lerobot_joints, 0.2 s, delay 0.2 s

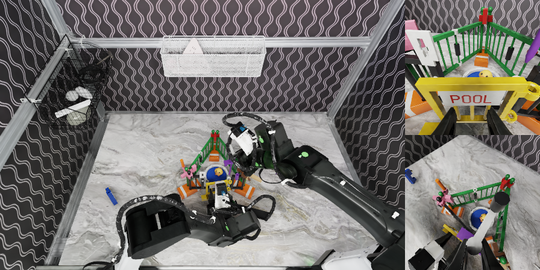R joints 37 81 74 -36 -10 -3, 307 -41 251, 49 57 -66, 71 -70 -7, 16. L joints -71 113 55 -2 -72 -59, 270 11 80, 95 17 -26, 17 -99 -1, 38. Camera -125 56 891, 63 1 -78, 0 -100 -1
{"right_j1.pos": 37.3, "right_j2.pos": 80.7, "right_j3.pos": 73.7, "right_j4.pos": -35.8, "right_j5.pos": -9.5, "right_j6.pos": -2.9, "right_grip.pos": 18, "left_j1.pos": -70.7, "left_j2.pos": 113.1, "left_j3.pos": 54.8, "left_j4.pos": -2.1, "left_j5.pos": -72.0, "left_j6.pos": -58.9, "left_grip.pos": 40}

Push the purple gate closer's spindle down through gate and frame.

{"right_j1.pos": 39.5, "right_j2.pos": 81.3, "right_j3.pos": 74.2, "right_j4.pos": -36.3, "right_j5.pos": -5.0, "right_j6.pos": -0.9, "right_grip.pos": 2, "left_j1.pos": -68.5, "left_j2.pos": 114.0, "left_j3.pos": 54.6, "left_j4.pos": 4.3, "left_j5.pos": -70.6, "left_j6.pos": -53.5, "left_grip.pos": 29}
